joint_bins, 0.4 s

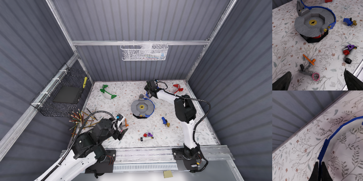R joints 26 128 95 -7 17 54, 562 -75 89, 79 8 -61, -33 -78 -53, 5. L joints -45 30 37 -46 0 -1, 154 153 177, 56 -54 -63, -69 -72 0, 89. Camera -59 56 792, 64 -1 -77, -2 -100 -1

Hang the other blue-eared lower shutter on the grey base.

136 97 120 116 116 131 0 128 128 128 128 128 128 255
